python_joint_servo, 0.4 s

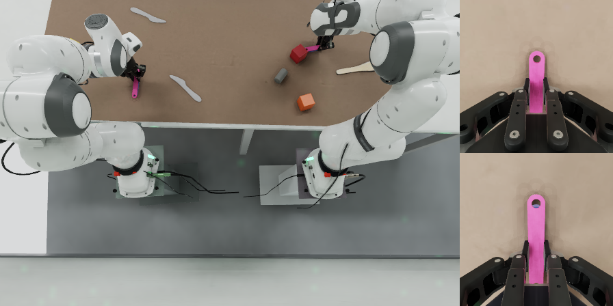R joints -3 7 5 -136 -1 143 79, 504 -390 19, 0 0 -100, -97 -23 0, 21. L joints 1 -21 -6 -167 -5 147 3, 336 409 19, 0 0 -100, 1 -100 0, 21. Camera -216 12 1028, 22 -1 -97, 1 -100 1
right.servo_j([-0.056, 0.116, 0.081, -2.373, -0.017, 2.492, 1.385])
right.gripper.move(0.021)
left.servo_j([0.023, -0.372, -0.108, -2.915, -0.082, 2.573, 0.044])
left.gripper.move(0.021)

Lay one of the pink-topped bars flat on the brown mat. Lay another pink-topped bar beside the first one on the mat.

right.servo_j([-0.056, 0.049, 0.085, -2.355, -0.007, 2.409, 1.382])
right.gripper.move(0.000)
left.servo_j([0.008, -0.461, -0.105, -2.901, -0.084, 2.473, 0.069])
left.gripper.move(0.000)
